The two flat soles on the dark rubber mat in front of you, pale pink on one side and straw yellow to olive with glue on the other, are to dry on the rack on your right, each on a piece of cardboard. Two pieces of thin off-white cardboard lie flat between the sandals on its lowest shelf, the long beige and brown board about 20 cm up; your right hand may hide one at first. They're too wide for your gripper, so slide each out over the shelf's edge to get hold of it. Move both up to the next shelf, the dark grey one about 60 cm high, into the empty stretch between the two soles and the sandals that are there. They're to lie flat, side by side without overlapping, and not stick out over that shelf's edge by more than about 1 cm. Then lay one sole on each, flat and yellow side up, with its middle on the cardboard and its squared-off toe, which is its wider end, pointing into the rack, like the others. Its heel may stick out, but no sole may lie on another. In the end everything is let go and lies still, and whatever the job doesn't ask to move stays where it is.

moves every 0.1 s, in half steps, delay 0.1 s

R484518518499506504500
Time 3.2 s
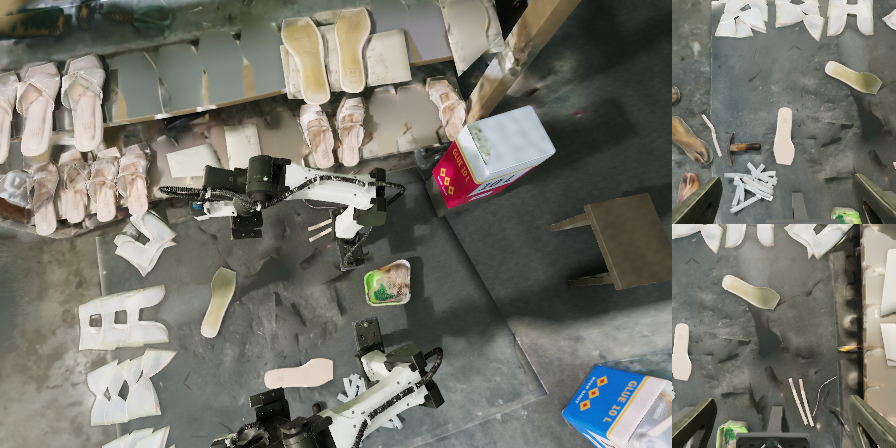C576 R436696304456589490480501598094 L457692193452587490482501598094

R467536536499510510500
R451562566498518518500
R439568585498522528500
R440566595501522540500
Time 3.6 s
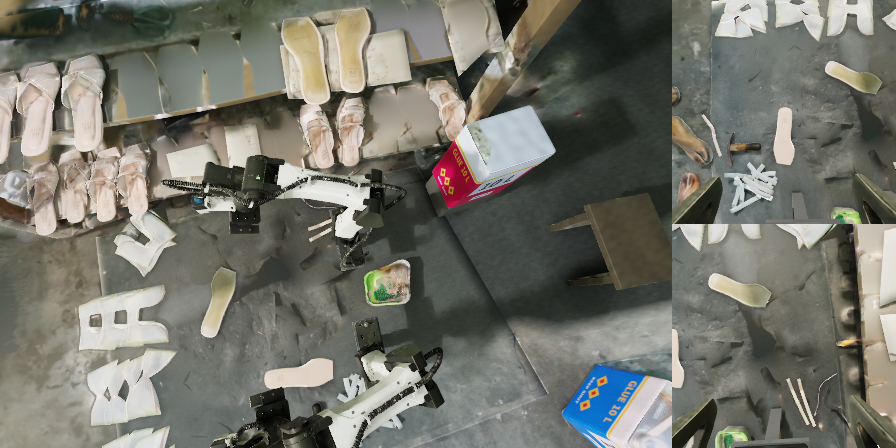C576 R433709314458591495491502600094 L457692193452587490482501598094

R441564601504520549500
R454564605508518551500
R462560608514518552500
R472550607516514550500
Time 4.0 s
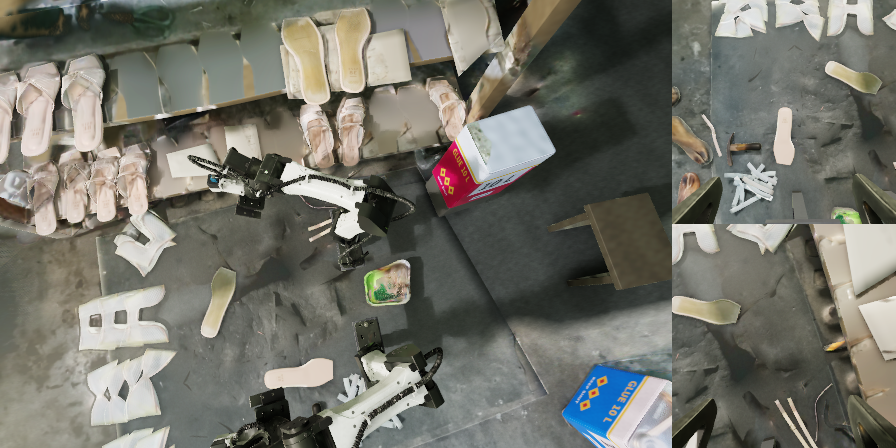C576 R432728331448585504509501600094 L457692193452587490482501598094

R478544606518512549500
R474526608513508542500
R468516607510502535500
R457510616501494526500
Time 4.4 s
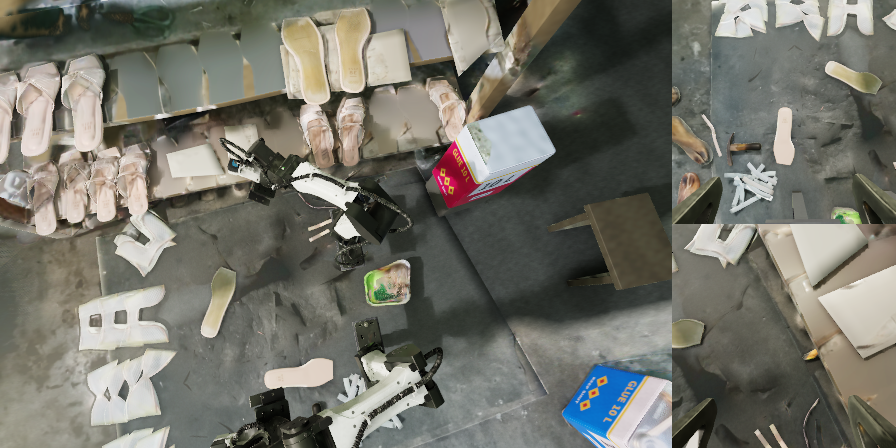C576 R433740349438578514522499598094 L457692193452587490482501598094

R457522619494488517500
R461518614490486517500
R462502608493484521500
R470492577497484522500
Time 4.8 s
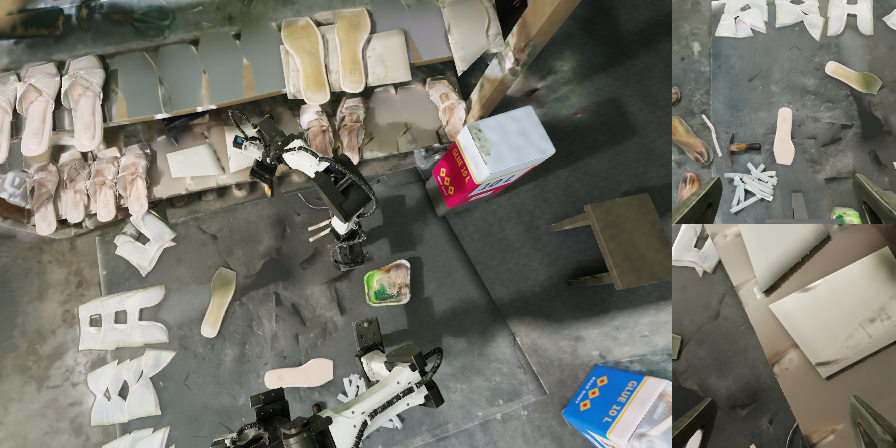C576 R431749368438578509524508597094 L457692193452587490482501598094

R475490553498484518500
R479484524500486516500
R480480512502488514500
R483480504502490512500
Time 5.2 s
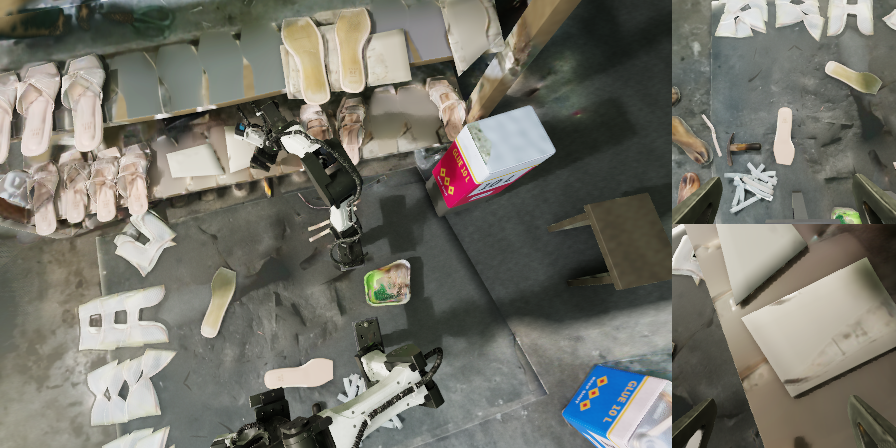C576 R430750374435576505521511597094 L457692193452587490482501598094

R483482504503492510500
R485482506503494510500
R485482506503494510500
R487484506503494508500
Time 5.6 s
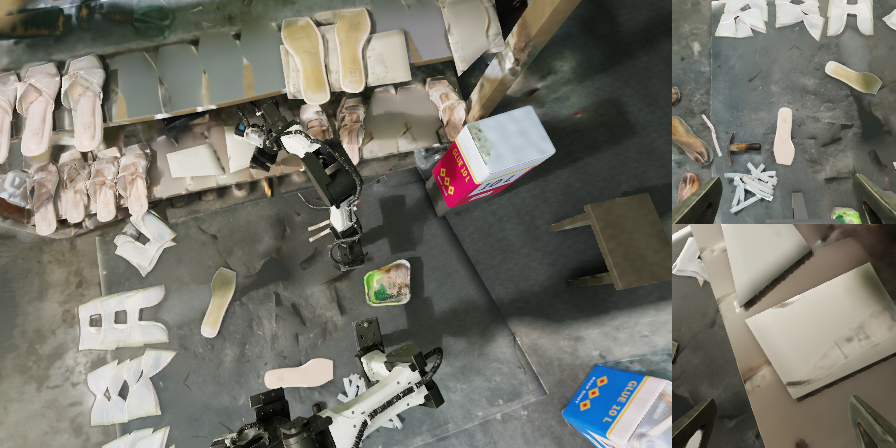C576 R429750374433574504519511598094 L457692193452587490482501598094

R491488507501496506500
R496494503
hold
hold
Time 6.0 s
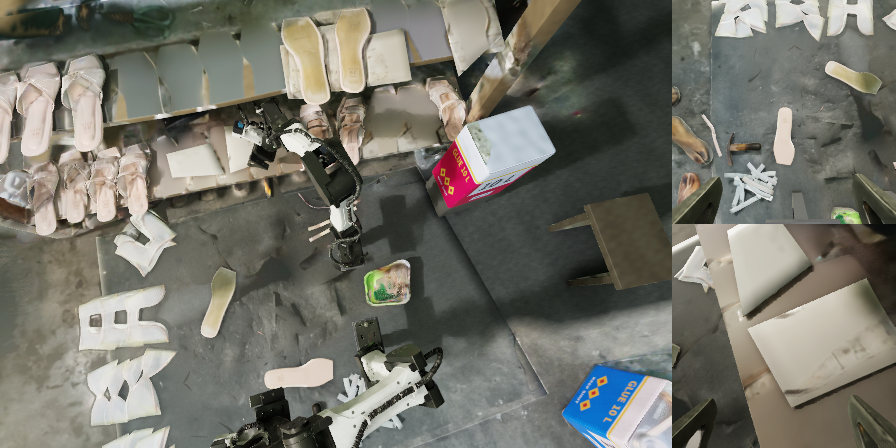C576 R428748375431572504516511598094 L457692193452587490482501598094

hold
R486500518499504496500
R471498539495508493500
R452500562493512491500
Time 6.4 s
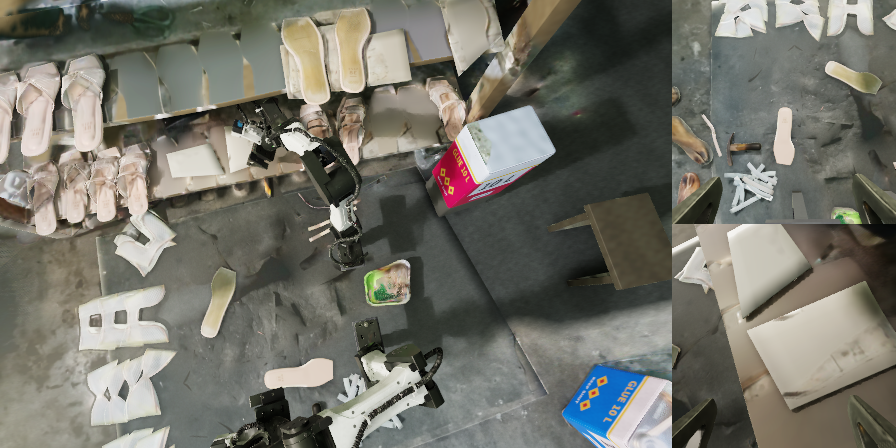C576 R425747378430571505516510598094 L457692193452587490482501598094

R445508570486518486500
R445522570482522480500
R441534565479524475500
R443544553477524473500
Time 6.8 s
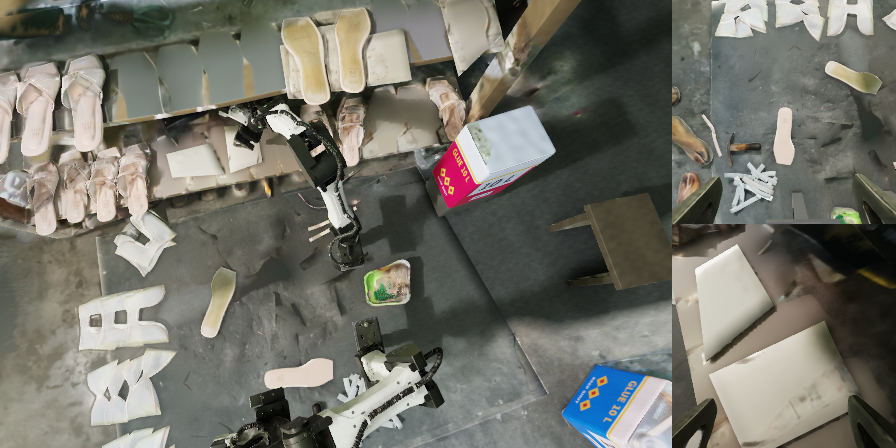C576 R413745395431572508522511597094 L457692193452587490482501598094

R448552548477526473500
R461562533477526473500
R473568523479524475500
R489570507483518478500
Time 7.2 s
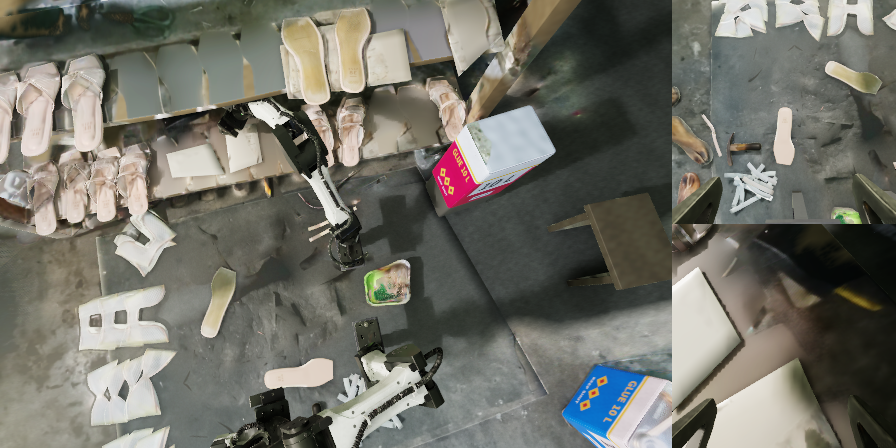C576 R403751405435576509531515594094 L457692193452587490482501598094

R498568498486514480500
R507558489488512482500
R506550487492510485500
R504540486494508487500
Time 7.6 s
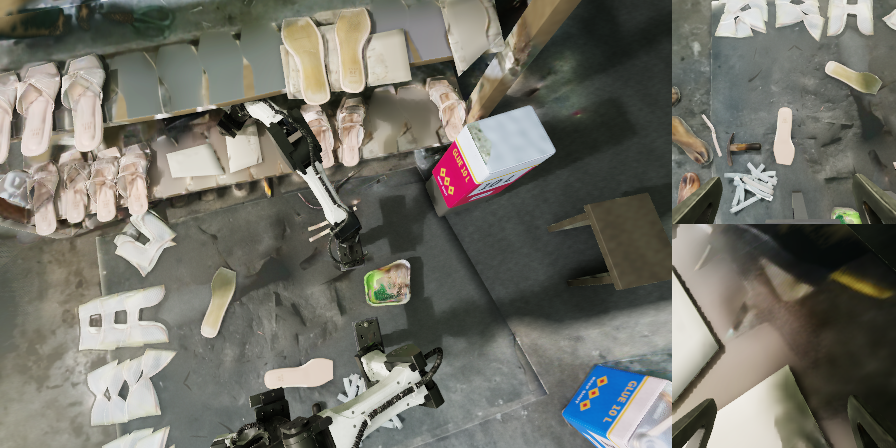C576 R403757406439579508535518592094 L457692193452587490482501598094

R504540486495506489500
R504544486495506489500
R504546486497506490500
R504548486495506489500
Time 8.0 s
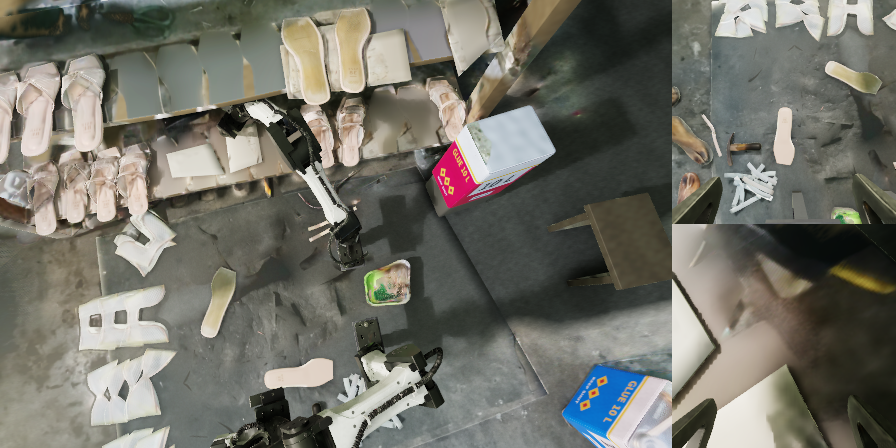C576 R402758407439579508535518592094 L457692193452587490482501598094

R504550484495506489500
R504546484495506489500
R506544485495506489500
R506540485495506489500
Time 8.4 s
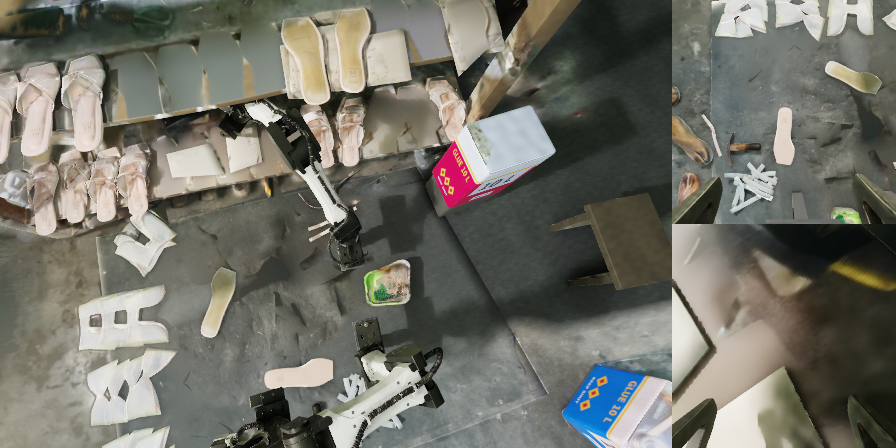C576 R402760407439579509536518592094 L457692193452587490482501598094

R506540485495506489500
R506540483495506489500
R506540483495506489500
R506538483496506487500
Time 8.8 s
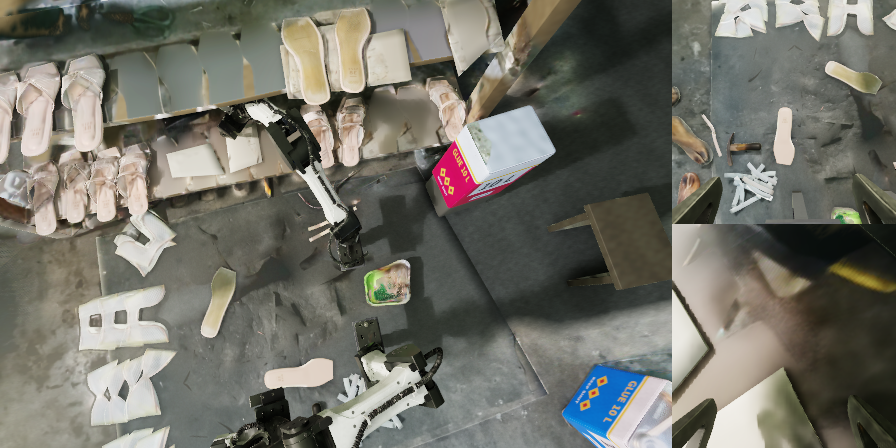C576 R402760407439578509536518592094 L457692193452587490482501598094

R506536483496504487500
R506530485495504489500
R505524489497504494500
R509518493497502496500
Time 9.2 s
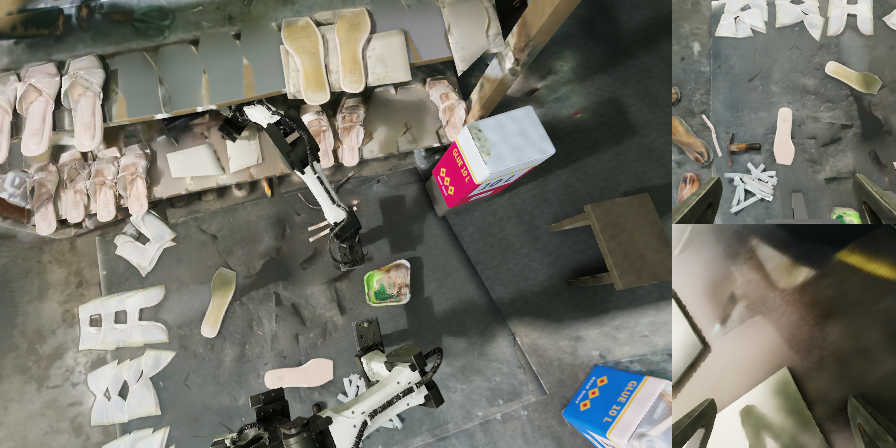C576 R402763406441580510537516591094 L457692193452587490482501598094

R509516491495502493500
R511516489493502493500
R512514487493502493500
R512514487493500493500
R512514487493500493500
R512514487493500493500
R509514489493500495500
R509514489493500495500
R509512489493500495500
R510514483495500495500
R511514477495500495500
R512514465495500495500
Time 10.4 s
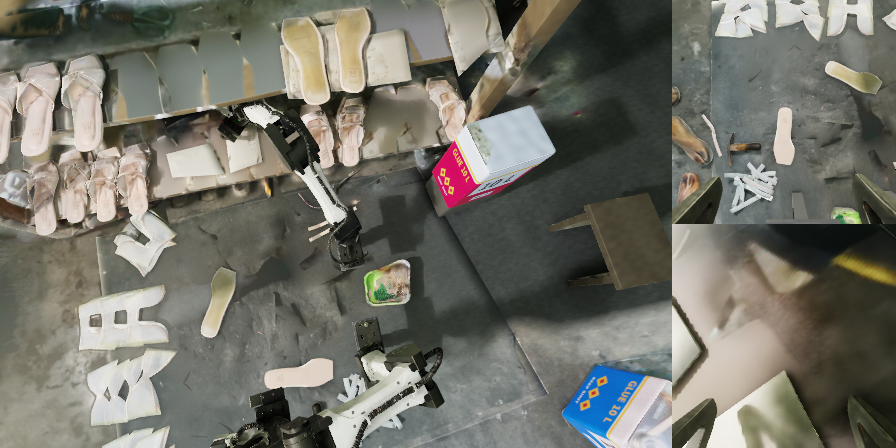C576 R401763406440579511537516591094 L457692193452587490482501598094

R514514455493500495500
R517514444491502493500
R516512438489500495500
R516512434489500495500
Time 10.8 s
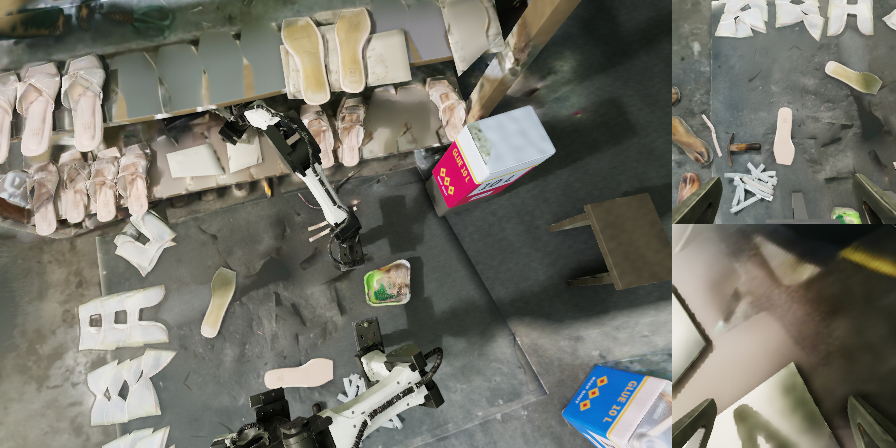C576 R403763402441579513538513591094 L457692193452587490482501598094

R515512433489500495500
R514512435490500497500
R513510431488500497500
R514508421484498496500
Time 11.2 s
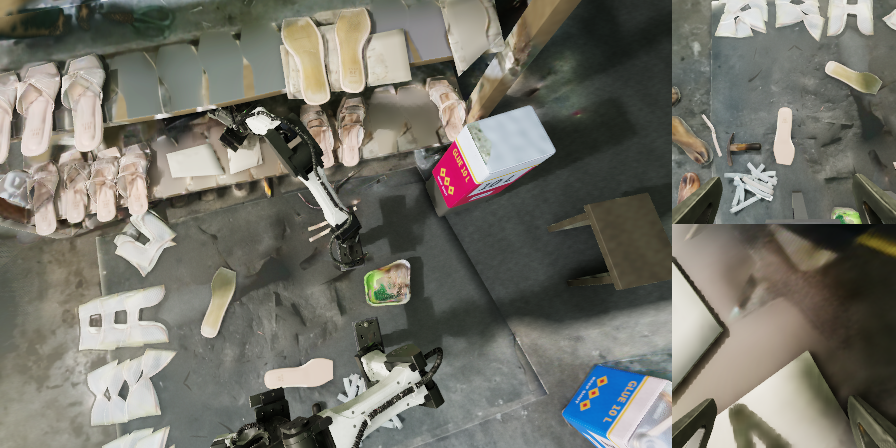C576 R404764398441579516539511591094 L457692193452587490482501598094

R513508415482498496500
R513508413480498495500
R513508411480496495500
R512508419482496496500
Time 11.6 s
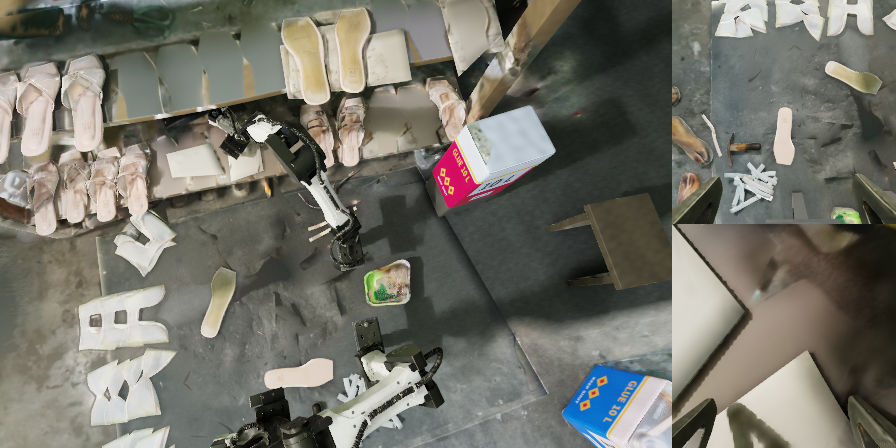C576 R405764390442580516539511591094 L457692193452587490482501598094

R513506427484496498500
R512506435484498498500
R510504435484496498500
R507502444484496498500
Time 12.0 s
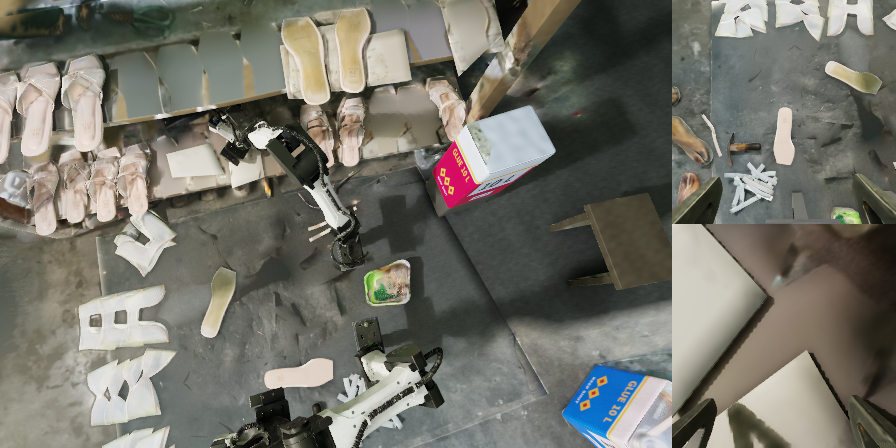C576 R406764386442579517540510591094 L457692193452587490482501598094

R507500448482496498500
R506492454482494498500
R505486458482494498500
R505466462482494498500
R504448466482494498500
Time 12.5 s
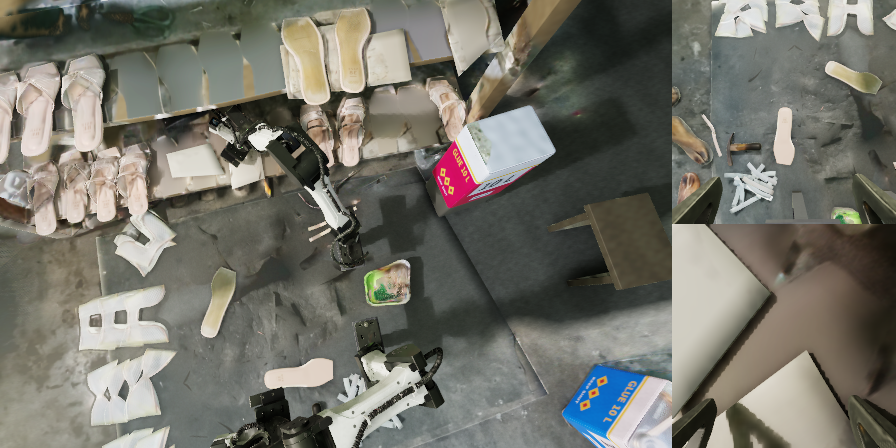C576 R406764385442580517541510591094 L457692193452587490482501598094

R502428466482494498500
R500408472488494502500
R495404479493494507500
R485398490500494514500
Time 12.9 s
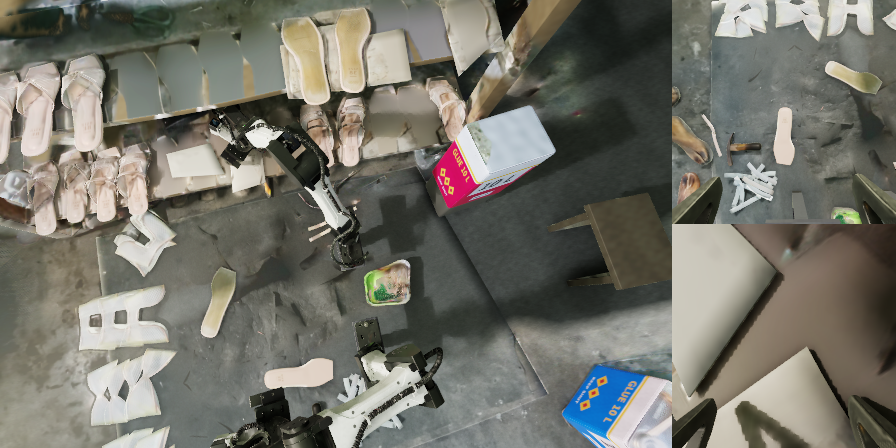C576 R410763381450586508542516589094 L457692193452587490482501598094

R474400501506494519500
R467400508509494523500
R462402511511494526500
R462402511513494526500
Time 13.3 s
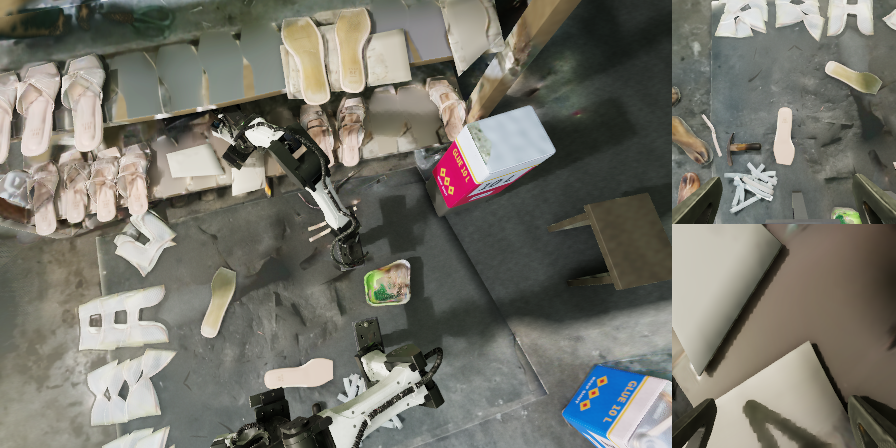C576 R412763379453588506543517589094 L457692193452587490482501598094

R460402515513494528500
R460402515513494528500
R462410515515494526500
R470430514514494520500
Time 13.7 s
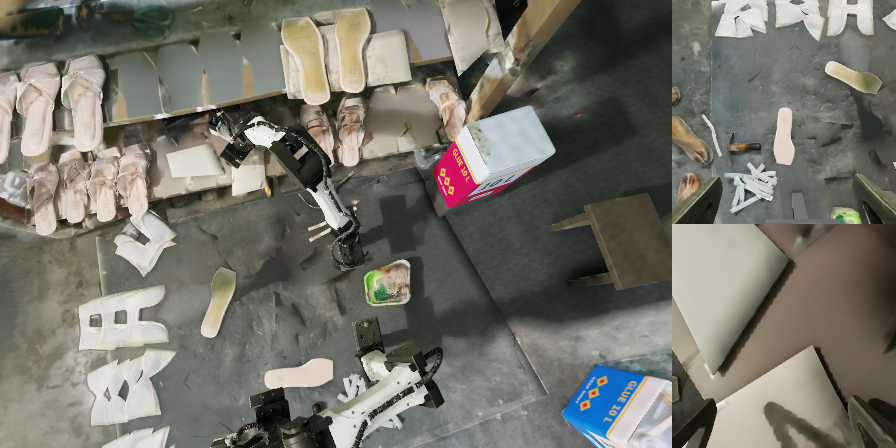C576 R409756380448585506541519589094 L457692193452587490482501598094

R481460510508496513500
R489490509505498507500
R495504507
R495504507
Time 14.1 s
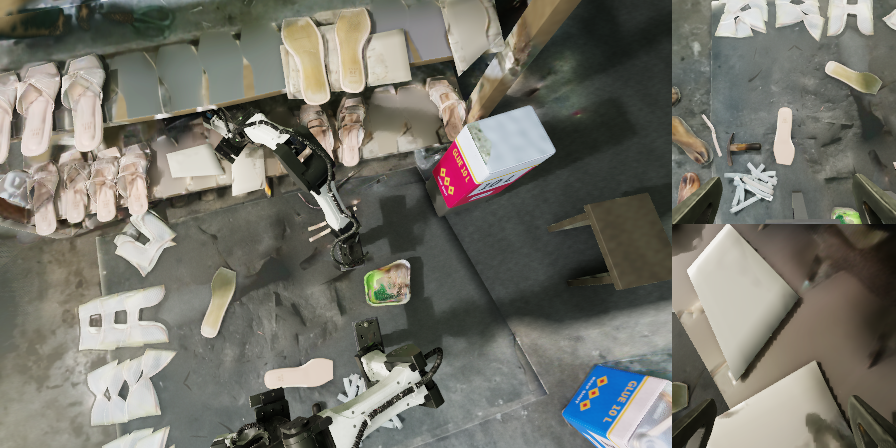C576 R407750380443582508539519590094 L457692193452587490482501598094

R497506506
R499508504
R502510502
R504510501
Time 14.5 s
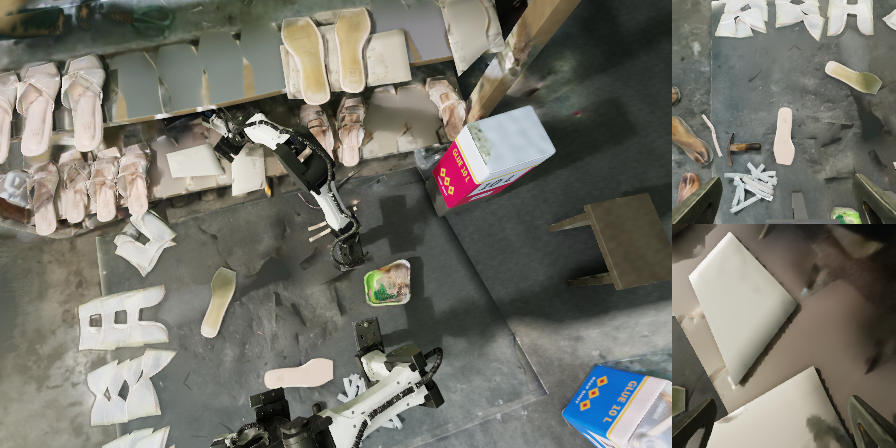C576 R406749381442581509539518590094 L457692193452587490482501598094

R504512499
R506512499
R506512499
R506512499
R510504487512494498500
R515494476524486501500
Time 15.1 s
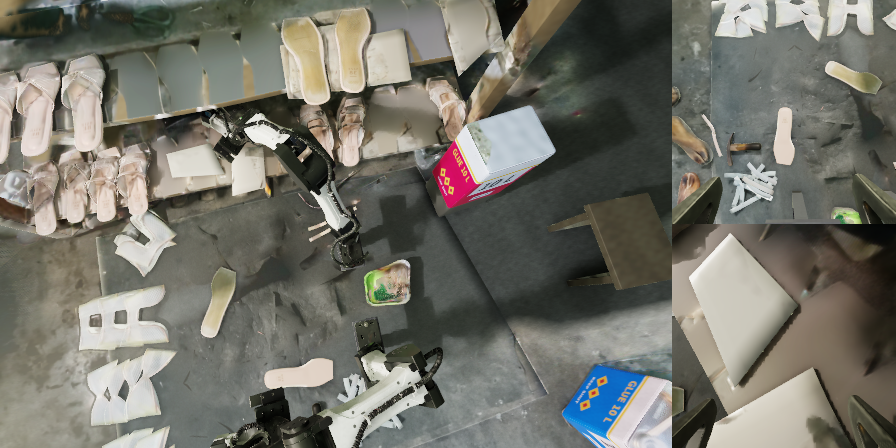C576 R406750381442581509538517591094 L457692193452587490482501598094

R523476461546478504500
R521440458565472512500
R523418461580470518500
R525414465588470519500
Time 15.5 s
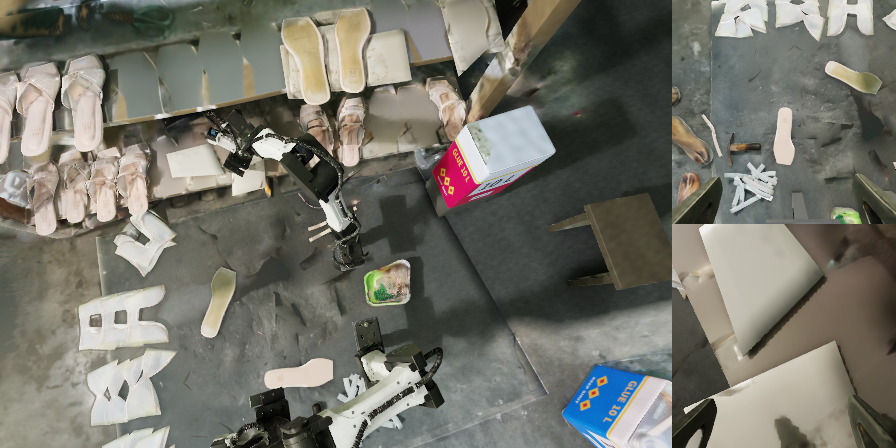C576 R413751369440579515524499597094 L457692193452587490482501598094

R526432467591474514500
R524448469592480508500
R516462470593488498500
R510470471594496490500
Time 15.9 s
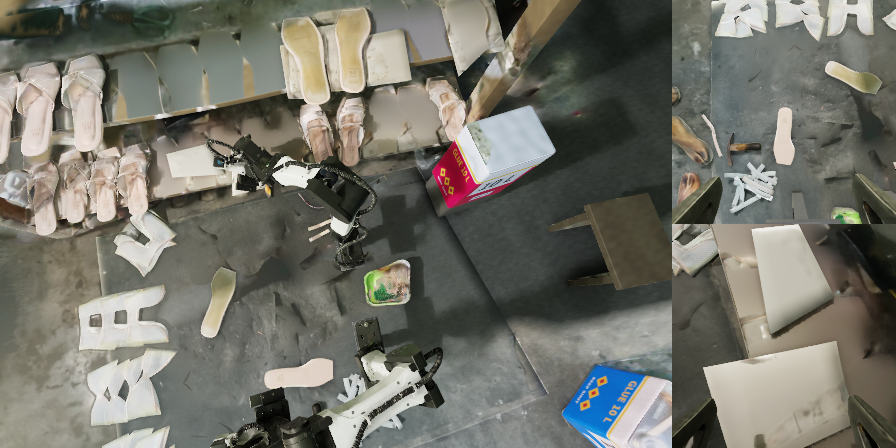C576 R419748357435568532506462592094 L457692193452587490482501598094

R508466471597504484500
R514464471599514480500
R525456475597522482500
R537450478597528486500
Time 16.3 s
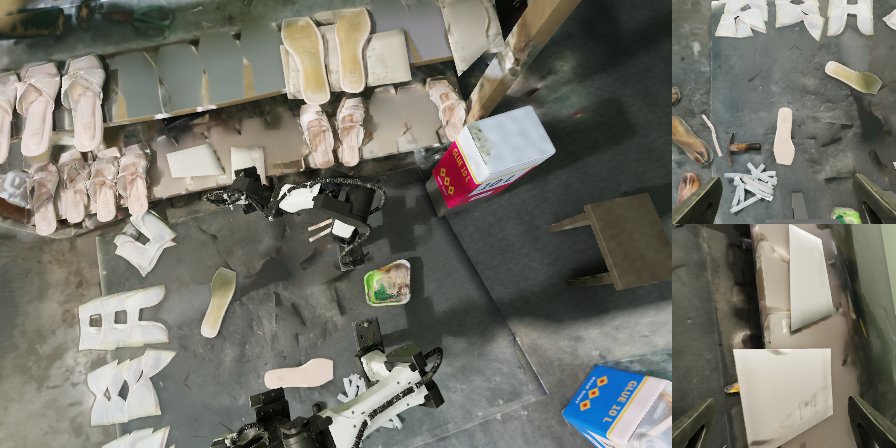C576 R419750345438558554490427567094 L457692193452587490482501598094

R543466493584534492500
R544488502571538497500
R536518517552538501500
R527532522539536507500
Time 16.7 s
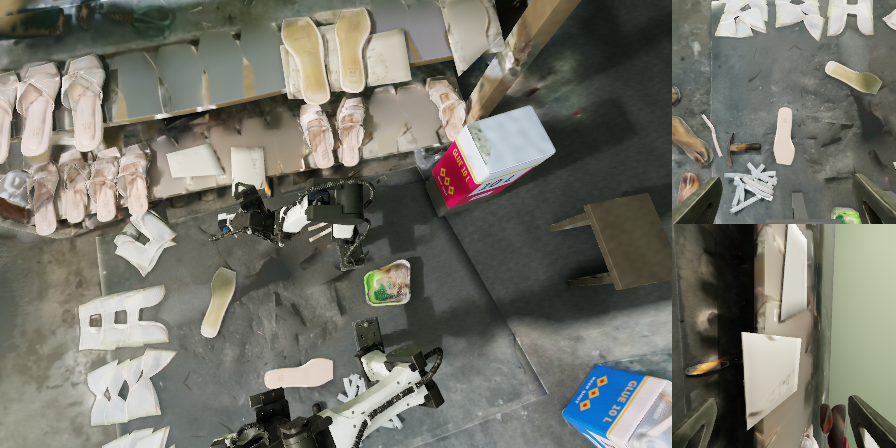C576 R424753339446540574486409538094 L457692193452587490482501598094

R514528534531530512500
R503520537524526517500
R492500549520520519500
R484486561518518520500
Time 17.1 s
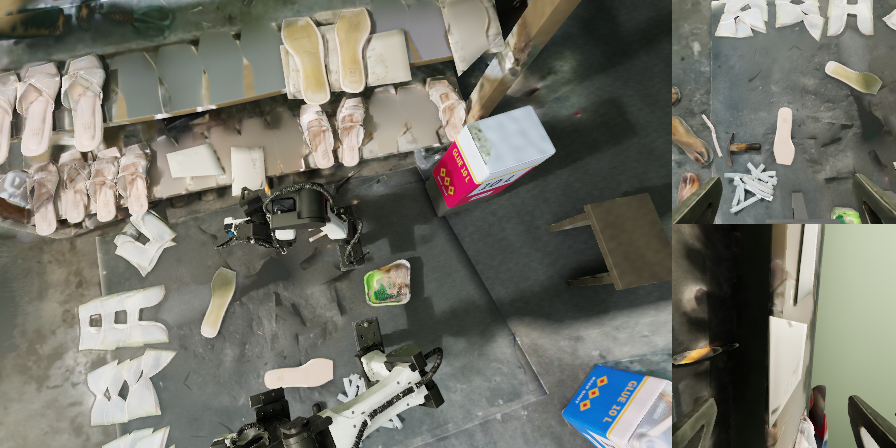C576 R424762342452531582486405528094 L457692193452587490482501598094

R483476568516516518500
R478472566514512518500
R474472549510506515500
R473474535506502515500
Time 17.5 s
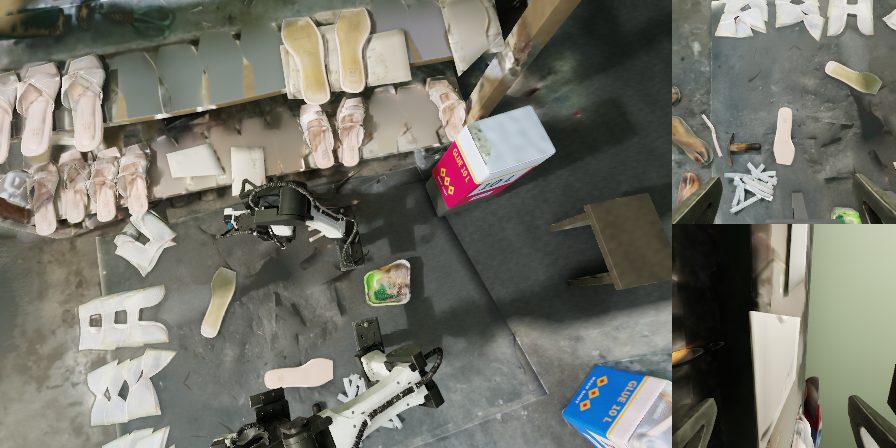C576 R423761352456524587491403523094 L457692193452587490482501598094

R479482520505502511500
R484488514503502508500
R489492511501502508500
R493494511501504506500
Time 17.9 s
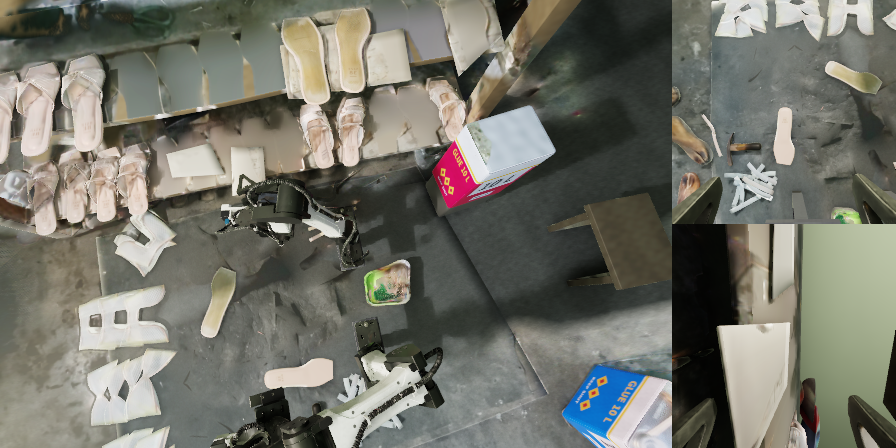C576 R422759353455522586493403521094 L457692193452587490482501598094

R495496511499504506500
R495496511499506506500
R495496509499504506500
R497498506
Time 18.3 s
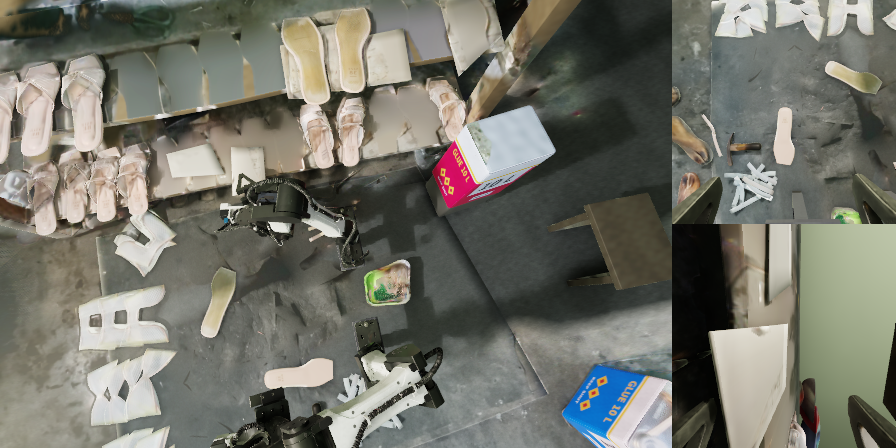C576 R421759354455521587494402521094 L457692193452587490482501598094

hold
hold
hold
hold
R500500500500502502460
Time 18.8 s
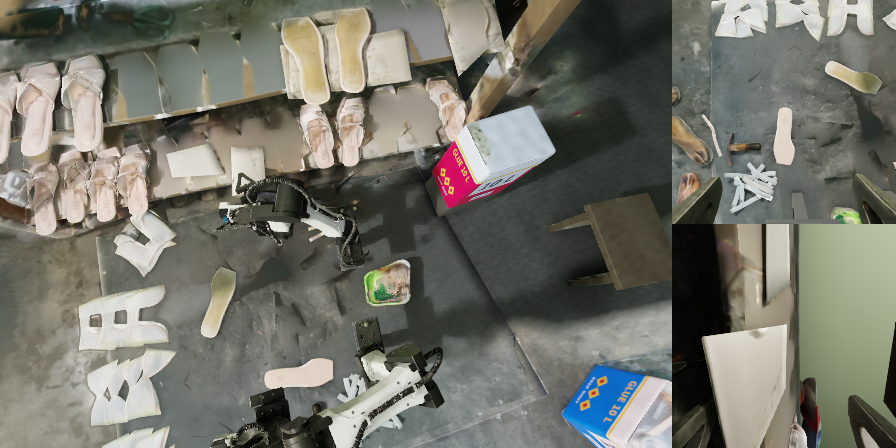C576 R421759354455521587495402521094 L457692193452587490482501598094

R500500500500502502460
R500500502500502500460
R502498500500502500460
R502498500502502500460
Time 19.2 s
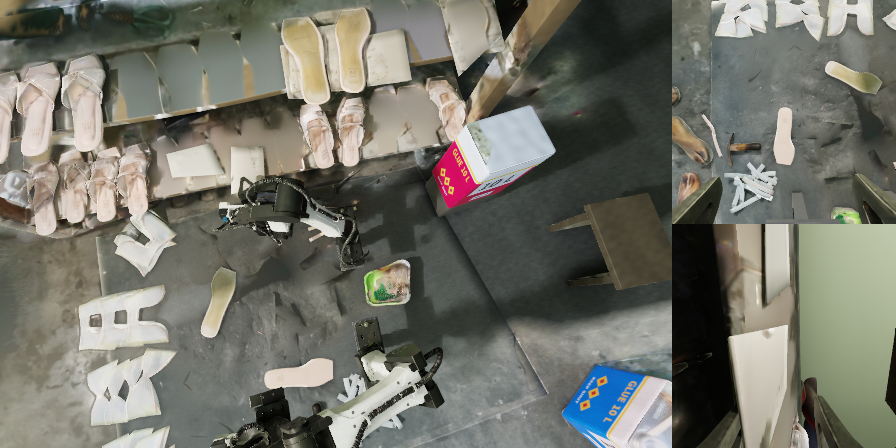C576 R421759354455521587496402522028 L457692193452587490482501598094

R502500500502500500473
R502500500502500498490
hold
hold
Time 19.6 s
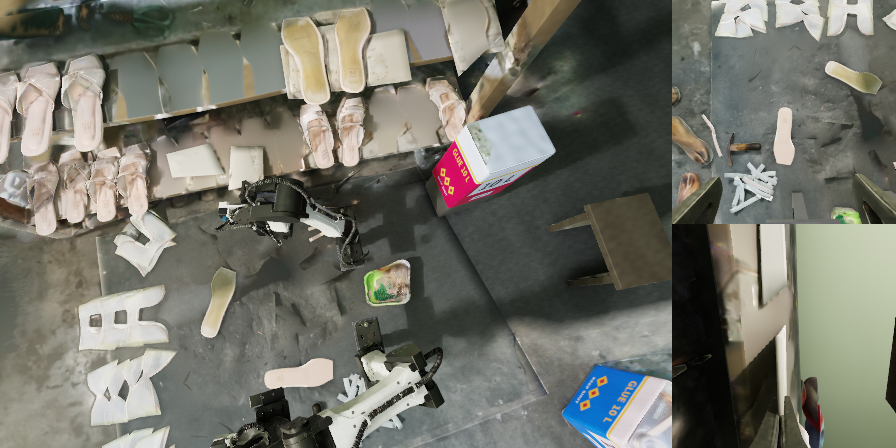C576 R420758354455520587498402521003 L457692193452587490482501598094

R504502501
R504502501
R502502500
R502504500
R502504500
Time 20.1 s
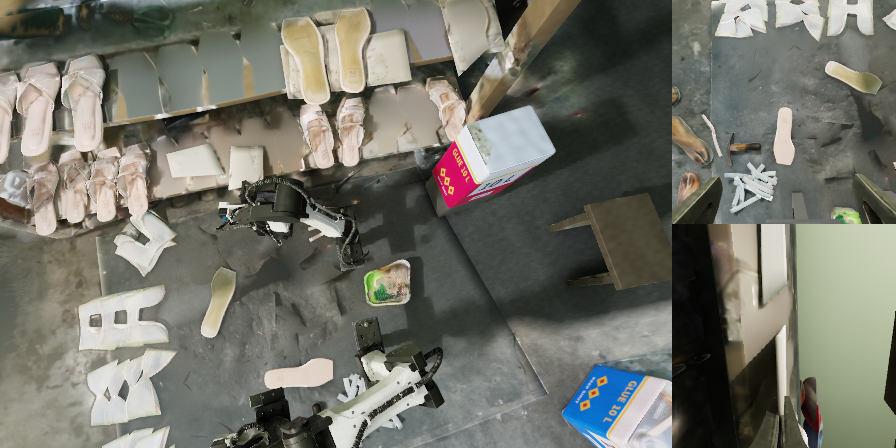C576 R420758354455520587497402521002 L457692193452587490482501598094

R502502500
R502502500
R502494500
R502484500
R500456498
R500428498
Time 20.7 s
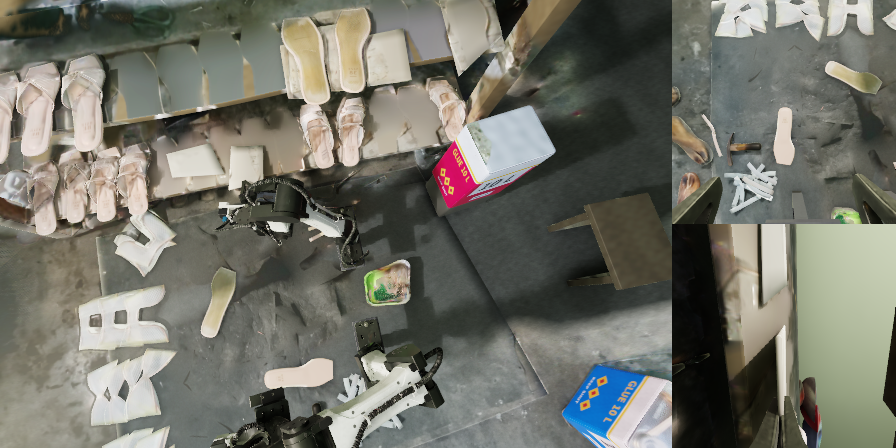C576 R420758354455520587495402521002 L457692193452587490482501598094

R499392496
R501376494
R503380492
R503386492499502494499
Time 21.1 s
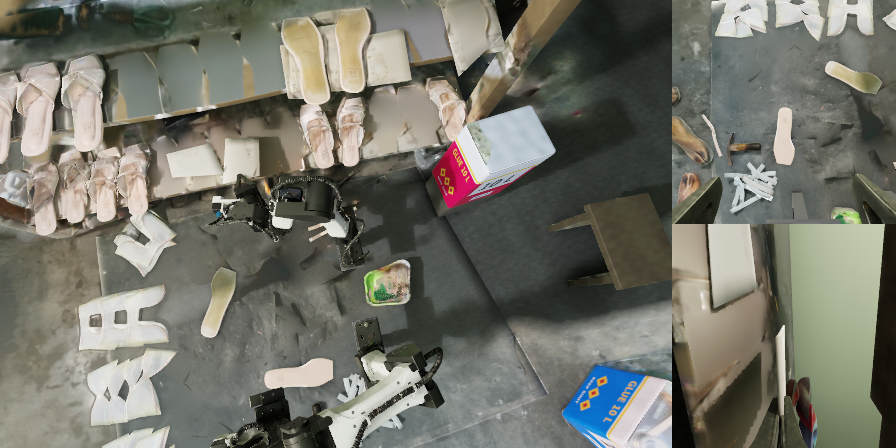C576 R420739354454518587500402520003 L457692193452587490482501598094

R507416495497502490499
R509440493497502490499
R509470493497500490499
R507484493497500494499
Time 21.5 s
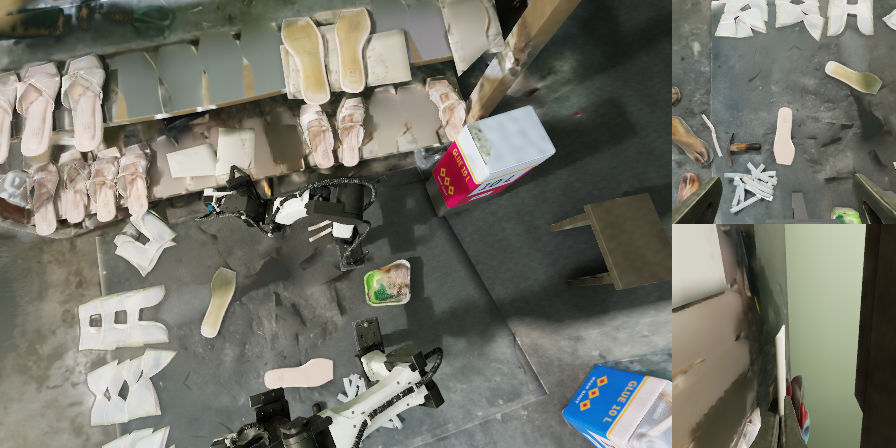C576 R421728354456520588496402520003 L457692193452587490482501598094

R503484494
R501476494499500506499
R497470494499500510499
R497468494498500512499
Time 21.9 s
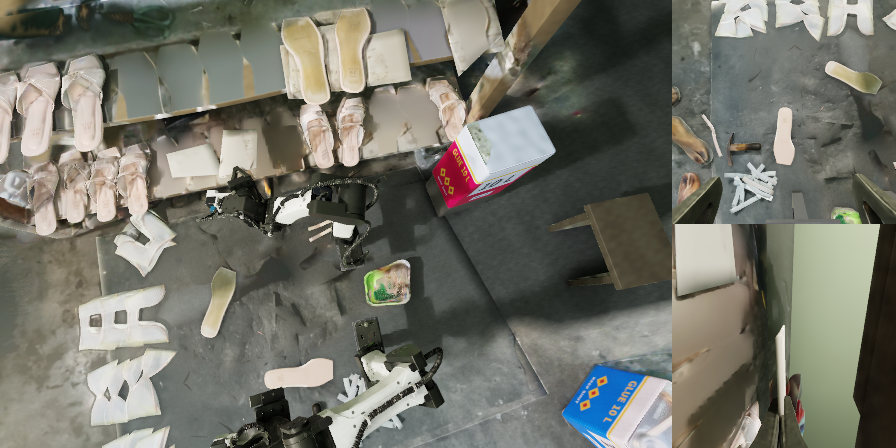C576 R422730354457522588491403521003 L457692193452587490482501598094

R497470494498500512499
R497478496499500508499
R499492496
hold
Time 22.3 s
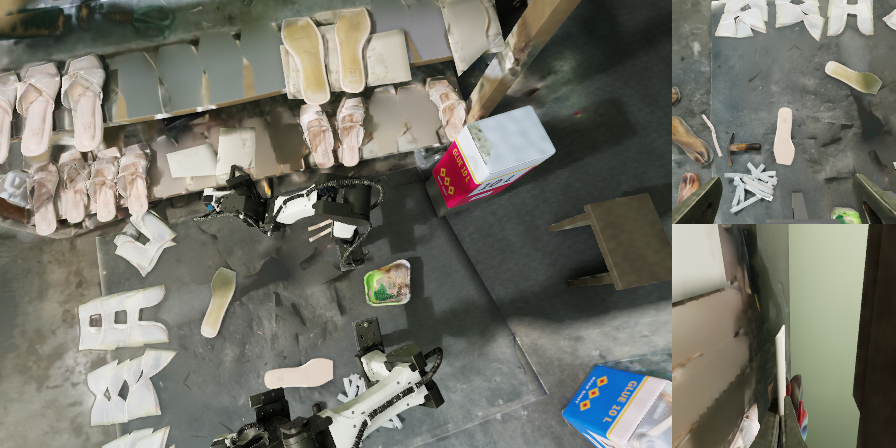C576 R421726354456521587496402521003 L457692193452587490482501598094

hold
hold
hold
hold
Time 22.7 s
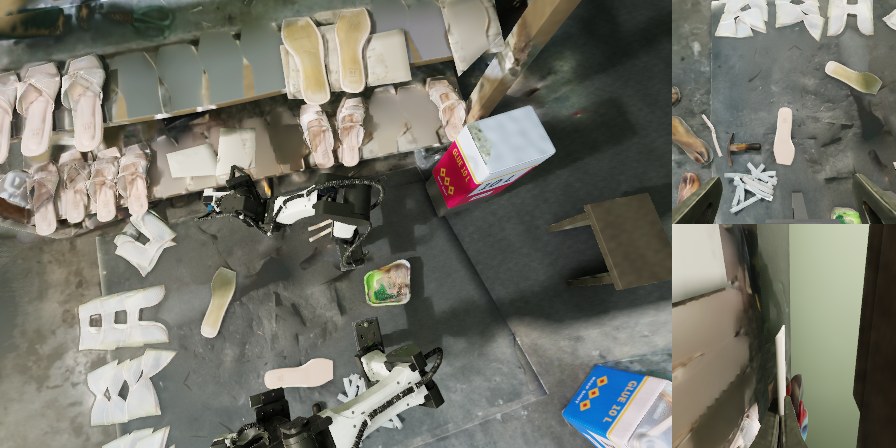C576 R421726354456521587496402521003 L457692193452587490482501598094

R495480475500494502499
R490460450500490502499
R494426417499482506499
R503406400499480506499
R527398395499478504499
